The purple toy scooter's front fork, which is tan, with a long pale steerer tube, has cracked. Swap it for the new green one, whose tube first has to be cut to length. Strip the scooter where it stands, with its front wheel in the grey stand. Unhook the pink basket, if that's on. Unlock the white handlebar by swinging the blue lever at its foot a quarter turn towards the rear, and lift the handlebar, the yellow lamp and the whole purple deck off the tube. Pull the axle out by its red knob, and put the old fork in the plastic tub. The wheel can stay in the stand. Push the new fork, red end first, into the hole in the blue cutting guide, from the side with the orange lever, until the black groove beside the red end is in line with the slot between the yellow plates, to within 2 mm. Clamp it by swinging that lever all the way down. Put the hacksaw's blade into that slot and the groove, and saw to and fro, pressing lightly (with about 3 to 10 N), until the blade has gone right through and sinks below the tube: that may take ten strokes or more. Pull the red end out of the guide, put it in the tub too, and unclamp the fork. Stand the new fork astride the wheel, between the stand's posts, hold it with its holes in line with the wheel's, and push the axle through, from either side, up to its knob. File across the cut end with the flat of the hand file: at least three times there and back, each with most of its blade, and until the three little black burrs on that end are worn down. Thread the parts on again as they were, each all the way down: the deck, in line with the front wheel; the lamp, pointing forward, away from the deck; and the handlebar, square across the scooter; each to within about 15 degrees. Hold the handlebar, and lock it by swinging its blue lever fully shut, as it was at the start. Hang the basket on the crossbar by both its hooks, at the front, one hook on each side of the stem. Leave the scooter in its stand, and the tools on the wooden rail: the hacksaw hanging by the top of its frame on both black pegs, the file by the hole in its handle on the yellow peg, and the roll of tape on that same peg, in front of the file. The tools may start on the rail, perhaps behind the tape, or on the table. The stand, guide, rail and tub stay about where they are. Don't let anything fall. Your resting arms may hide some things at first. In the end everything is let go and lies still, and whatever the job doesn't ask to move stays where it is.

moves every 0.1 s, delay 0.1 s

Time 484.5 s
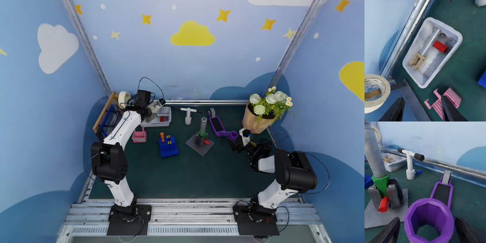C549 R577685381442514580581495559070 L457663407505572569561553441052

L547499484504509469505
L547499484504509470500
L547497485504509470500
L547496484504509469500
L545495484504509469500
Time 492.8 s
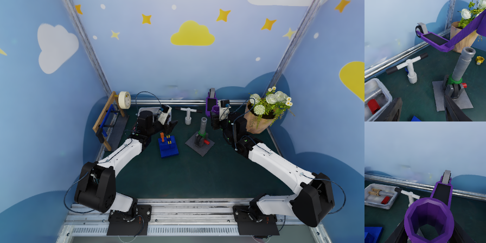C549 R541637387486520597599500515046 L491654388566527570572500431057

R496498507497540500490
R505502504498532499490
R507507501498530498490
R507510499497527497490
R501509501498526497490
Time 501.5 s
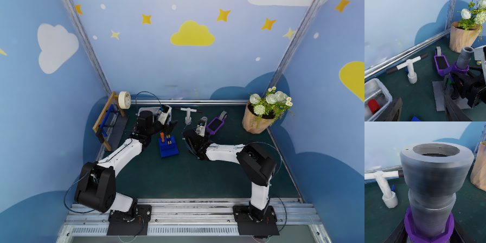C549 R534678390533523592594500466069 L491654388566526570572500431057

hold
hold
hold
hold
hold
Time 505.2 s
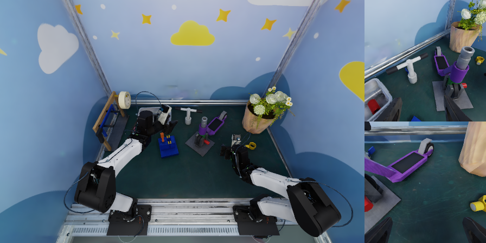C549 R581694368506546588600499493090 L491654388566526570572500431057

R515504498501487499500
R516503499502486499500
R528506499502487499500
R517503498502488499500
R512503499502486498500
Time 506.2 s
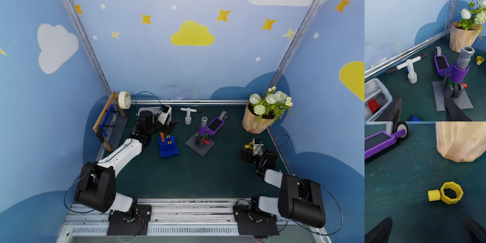C549 R604703367496553585600502504090 L491654388566526570572500431057

R520495508505489497500
R517497506505489497500
R509496505505489497500
R503497507505490497500
R499498509505492497500
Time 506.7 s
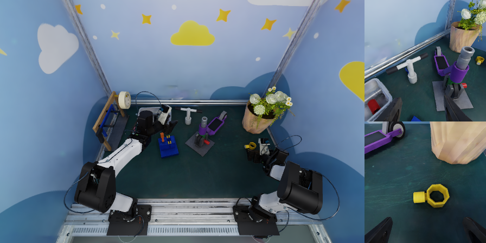C549 R614704368491553584600503509090 L491654388566526570572500431057

R498499510504493497500
R499498510505494497500
R501496510505495496500
R501497509505495496500
R502497509505496497500
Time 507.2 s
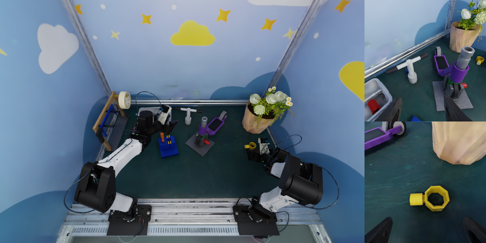C549 R615707370489553584599502511090 L491654388566526570572500431057

R501496507505496497500
R499495506505496497500
R498493504505496497500
R497493504504496497500
R497494503504496498500
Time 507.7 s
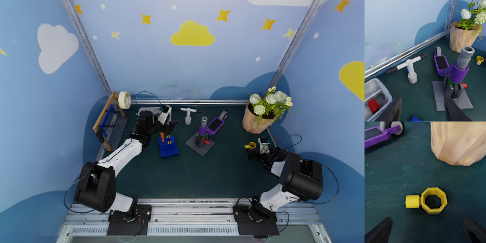C549 R616707372489552585599502512090 L491654388566526570572500431057

R497494503504496498500
R497495502503497498500
R498497501502498499500
hold
hold
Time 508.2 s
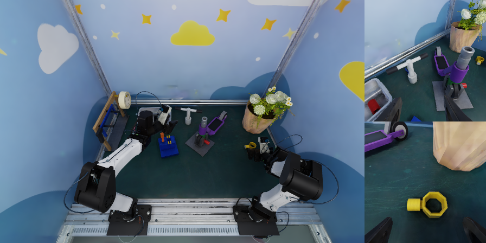C549 R615706372488550586599499515090 L491654388566526570572500431057

hold
hold
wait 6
R499506504
R499510509
R499514513
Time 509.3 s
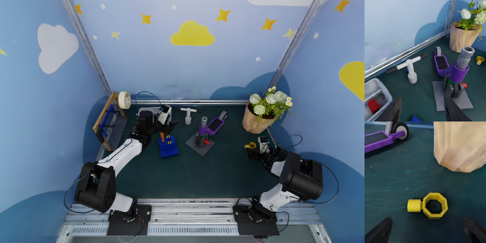C549 R615709373486551585599501515090 L491654388566526570572500431057

R500512517
R502506520502502498500
R503502520503503498500
R504500518503503498500
R504498513503503499500
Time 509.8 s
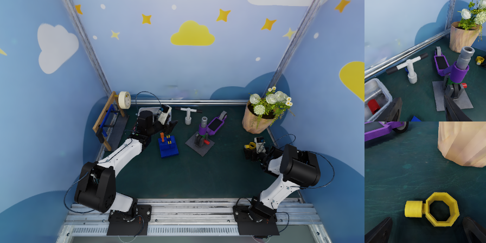C549 R614714377486552585599500516090 L491654388566526570572500431057

R504499512502503499500
R503500512502502499500
R502502513
R502502512
R503501511
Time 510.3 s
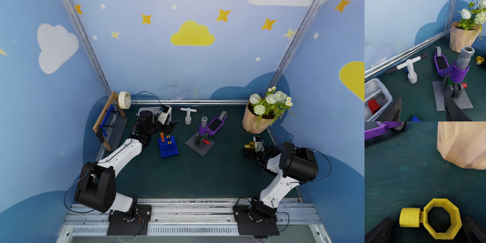C549 R614715379487551585599500516090 L491654388566526570572500431057

R503499509
R502499507
R502498506
R501498506
R501499505
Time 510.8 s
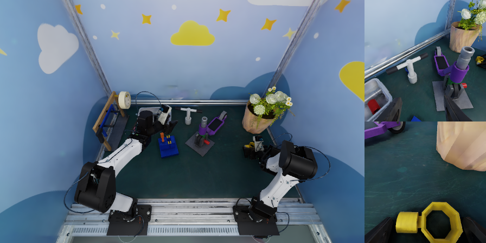C549 R614715380487551585599499515090 L491654388566526570572500431057

R501499505
R502499504
R502499503
R501499501
hold
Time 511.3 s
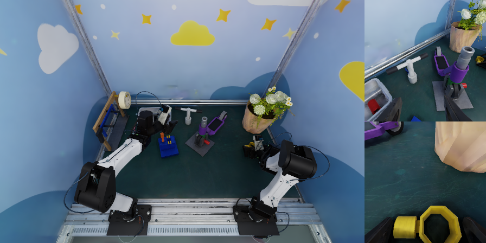C549 R615715382489550586599499514090 L491654388566526570572500431057

hold
hold
R499500500500500500494
R500500500500500500494
R500500500500500500488
R500500500500500500488
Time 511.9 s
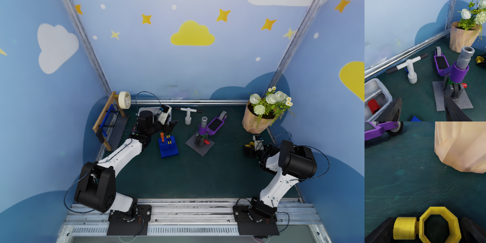C549 R615715382489550586599499514078 L491654388566526570572500431057

R500500499500500500488
R500500499500500500488
R500500500500500500488
R500500499500500500488
R500500499500500500494
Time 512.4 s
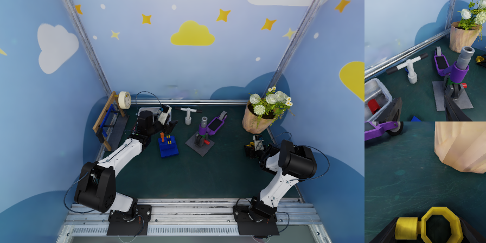C549 R615715382489550586599499514069 L491654388566526570572500431057

R500500499500500500494
R500500499500500500494
R500500499500500500504
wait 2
R500486499
R500472499
R491456488500497500500
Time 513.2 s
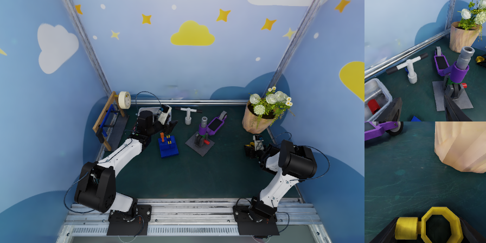C549 R614713381488550586599499514069 L491654388566526570572500431057

R482446479500495500500
R469448472498491501500
R458458467494488503500
R449469467491486504500
R447471469489485504500
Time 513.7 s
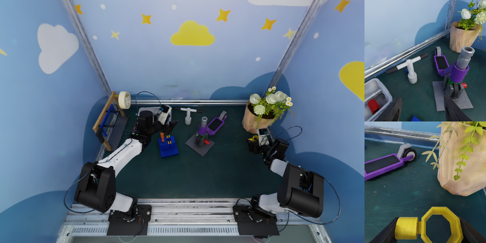C549 R603686374481545587597496523069 L491654388566526570572500431057

R447467474491485503500
R448460479493485502500
R446460482493485502500
R446462484493486502500
R447464489493487501500
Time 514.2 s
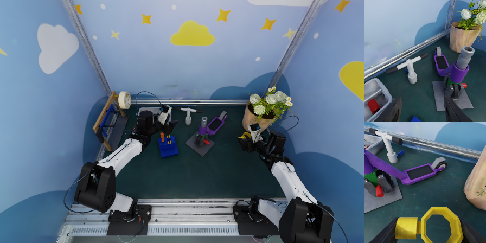C549 R583669370464546581590497543069 L491654388566526570572500431057

R448464492494489501500
R448464498495489501500
R448466504495490500500
R455475509495492500500
R461480510495493500500
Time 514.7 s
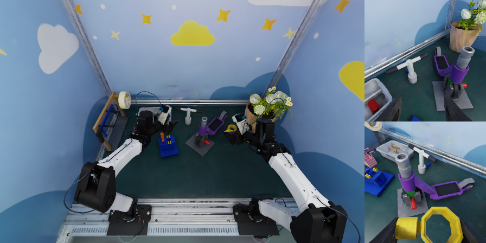C549 R559654371447548570580498561069 L491654388566526570572500431057

R467482510496495500500
R479486507497497500500
R477485508499496500500
R474485511499495500500
R465482516499493500500
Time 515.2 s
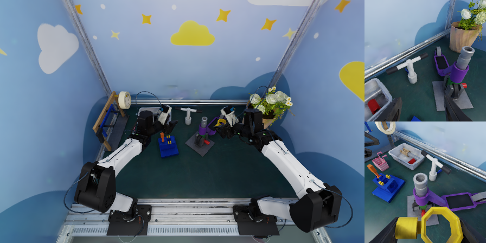C549 R546649377441550564574500568069 L491654388566526570572500431057

R475486511500495500500
R477488512500496500500
R479491513500496499500
R476488517500495500500
R478491514500496500500
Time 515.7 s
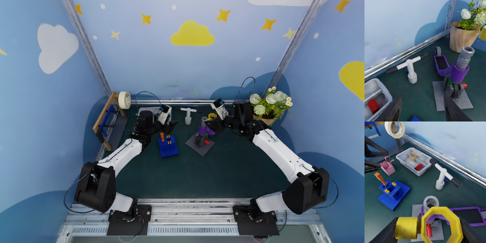C549 R536647384437550559569500573069 L491654388566526570572500431057

R483493509500496500500
R487497505500497500500
R491500504
R494502503
R494502503
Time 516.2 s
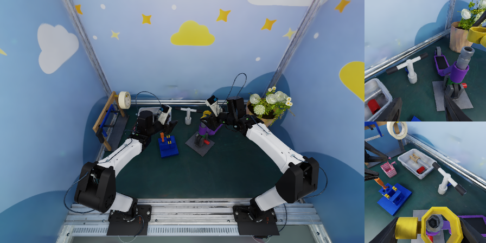C549 R532648387436551557567501574069 L491654388566526570572500431057

R494502504501498500500
R493504504
R493506504
R494503502
R496501501
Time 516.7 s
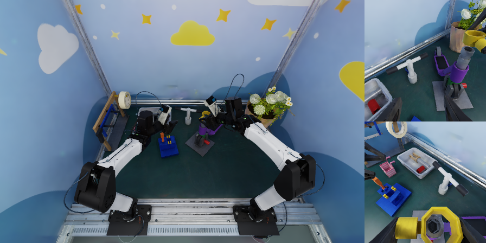C549 R531649388436551557567501574069 L491654388566526570572500431057

R497500500
R497501500
R497502499
R497501499
R497502499
R498502499
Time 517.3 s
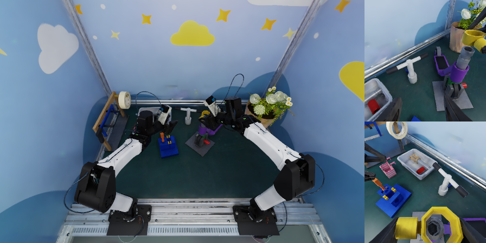C549 R531649388435550557567501575069 L491654388566526570572500431057

R498502500
R499501500
hold
hold
hold
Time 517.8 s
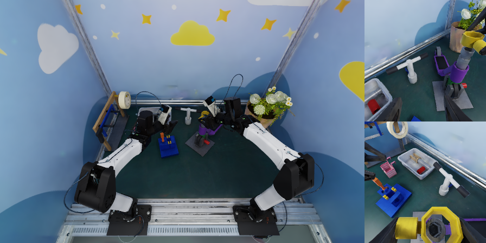C549 R530650388435550557566501575069 L491654388566526570572500431057

R500501499
R500504500501499501500
R501506500
R501505500
R502503501502500502500
R502502501503500502500
R502503501
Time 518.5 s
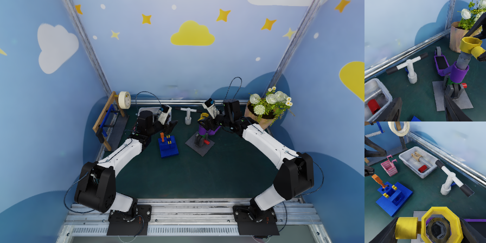C549 R530654388434550556565502576069 L491654388566526570572500431057

R503502501
R503497501
R503497502
R503498501
R503498501
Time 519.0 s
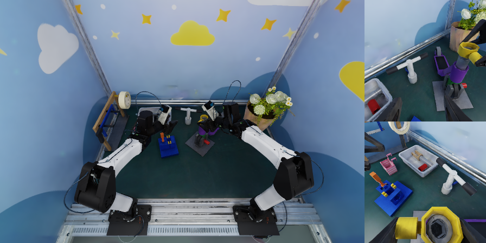C549 R529657388433550556565501576069 L491654388566526570572500431057

R503497501
R503494501
R503494501
R503494501
R503494500
